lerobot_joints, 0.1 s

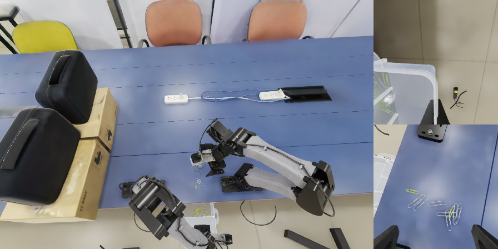R joints 43 50 36 -58 -28 -57, 66 -51 101, -14 53 -84, 97 26 1, 92. L joints -133 117 63 -37 -12 -43, -194 -32 -60, 18 -13 -98, -98 1 -18, 2. Camera -182 19 835, 54 0 -84, -5 -100 -3
{"right_j1.pos": 43.4, "right_j2.pos": 50.4, "right_j3.pos": 36.4, "right_j4.pos": -57.9, "right_j5.pos": -28.1, "right_j6.pos": -57.2, "right_grip.pos": 100, "left_j1.pos": -133.4, "left_j2.pos": 117.2, "left_j3.pos": 62.8, "left_j4.pos": -36.7, "left_j5.pos": -11.9, "left_j6.pos": -42.8, "left_grip.pos": 3}

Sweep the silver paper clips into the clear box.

{"right_j1.pos": 41.5, "right_j2.pos": 50.3, "right_j3.pos": 39.0, "right_j4.pos": -63.0, "right_j5.pos": -23.9, "right_j6.pos": -56.9, "right_grip.pos": 100, "left_j1.pos": -133.4, "left_j2.pos": 117.2, "left_j3.pos": 62.8, "left_j4.pos": -36.7, "left_j5.pos": -11.9, "left_j6.pos": -42.8, "left_grip.pos": 0}
